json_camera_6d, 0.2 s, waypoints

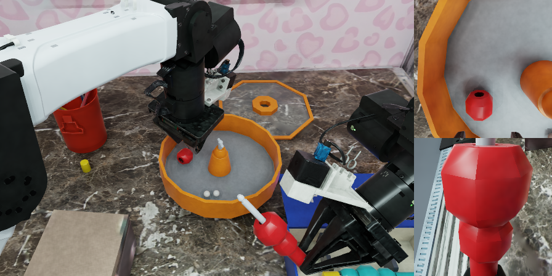R 122 143 423, -73 67 16, -11 -35 93, 15. L -32 5 606, 0 58 82, 80 49 -34, 33. Camera 543, 0 -71 -70
{"right": {"position": [0.122, 0.143, 0.423], "rotation": [-0.678, -0.659, -0.326, -0.111, -0.346, 0.932], "gripper": 0.015}, "left": {"position": [-0.032, 0.005, 0.606], "rotation": [0.596, -0.653, 0.467, 0.803, 0.488, -0.342], "gripper": 0.033}}

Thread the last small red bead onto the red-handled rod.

{"right": {"position": [0.122, 0.143, 0.423], "rotation": [-0.678, -0.659, -0.326, -0.112, -0.346, 0.931], "gripper": 0.000}, "left": {"position": [-0.037, 0.005, 0.608], "rotation": [0.602, -0.639, 0.479, 0.798, 0.495, -0.343], "gripper": 0.033}}
